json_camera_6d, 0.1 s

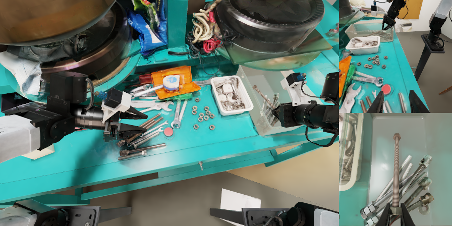R 362 -5 557, -9 -8 99, 99 -14 8, 16. L -72 28 446, 95 13 28, 2 87 -49, 37. Camera 551, 0 -47 -88
{"right": {"position": [0.362, -0.005, 0.557], "rotation": [-0.130, -0.987, -0.093, 0.987, -0.138, 0.080], "gripper": 0.016}, "left": {"position": [-0.072, 0.028, 0.446], "rotation": [0.304, -0.473, -0.827, 0.023, 0.871, -0.490], "gripper": 0.037}}

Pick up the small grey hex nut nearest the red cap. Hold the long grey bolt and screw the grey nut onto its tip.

{"right": {"position": [0.361, -0.015, 0.554], "rotation": [-0.138, -0.981, -0.136, 0.986, -0.149, 0.078], "gripper": 0.000}, "left": {"position": [-0.072, 0.028, 0.446], "rotation": [0.304, -0.474, -0.827, 0.023, 0.871, -0.491], "gripper": 0.038}}
